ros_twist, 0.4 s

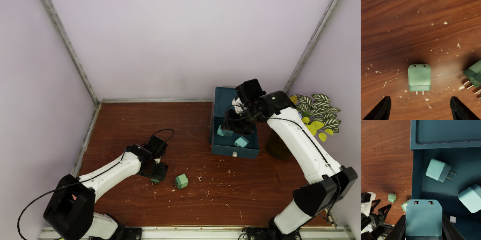R 336 -133 279, 32 30 -90, -8 -94 -34, 40. L 238 166 81, 21 -6 -98, -25 -97 1, 76. Camera -122 48 893, 63 1 -78, 1 -100 0

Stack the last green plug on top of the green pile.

right_twist: {linear: {x: 0.005, y: -0.006, z: -0.005}, angular: {x: -0.24, y: -0.19, z: -0.07}}
right_gripper: {position: 0.026}
left_twist: {linear: {x: 0.013, y: -0.003, z: -0.097}, angular: {x: 0.01, y: 0.01, z: 0.00}}
left_gripper: {position: 0.076}
